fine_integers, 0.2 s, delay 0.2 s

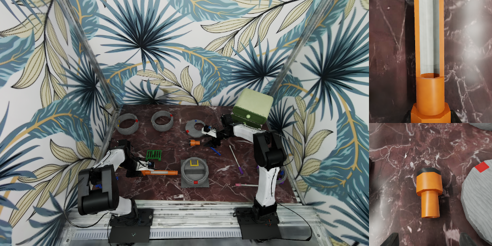R 408 -86 56, 6 76 -65, 100 -9 -2, 60. L 215 289 32, -1 -32 -95, -100 2 0, 32. Camera -99 68 890, 61 -2 -79, -1 -100 2
40778,-8591,5615,-17957,-16218,-8109,5953,21514,28936,3229,20231,-20624,3277,3189

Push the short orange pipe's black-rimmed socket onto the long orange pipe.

41819,-7773,5442,-17923,-16398,-8395,5936,21673,28426,2888,20241,-20294,3483,0
